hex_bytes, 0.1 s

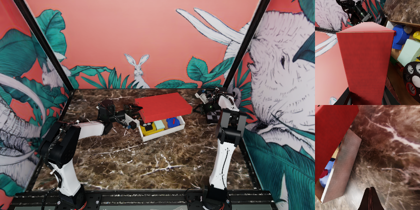R 243 805 624, -67 69 28, 70 44 57, 0. L -90 706 539, 91 16 38, -5 96 -27, 43. Camera 870, 0 77 64, 100 0 0

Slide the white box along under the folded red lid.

8157FA7EF7FB8067F6FFF7F384C80A800800800FFF
